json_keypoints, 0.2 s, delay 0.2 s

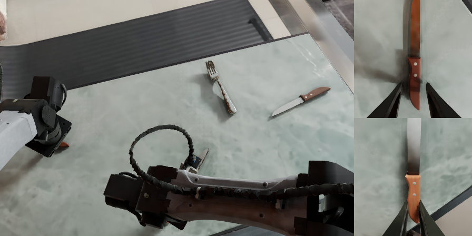R 194 -43 42, 11 -12 -99, -74 -68 0, 21. L 453 225 17, 24 26 -94, 74 -67 0, 48. Camera 91 -22 701, 43 -13 -89, -29 -96 0
{"right": {"points": [180.2, -28.7, 160.5, 208.7, -29.3, 42.1, 178.6, -56.9, 42.1]}, "left": {"points": [424.0, 193.5, 129.4, 477.9, 201.8, 17.2, 427.5, 247.3, 16.9]}}

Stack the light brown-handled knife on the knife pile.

{"right": {"points": [179.9, -29.1, 159.9, 218.3, -20.7, 41.5, 168.2, -66.7, 41.6]}, "left": {"points": [424.1, 193.5, 129.3, 462.6, 215.9, 17.1, 443.5, 233.1, 17.0]}}
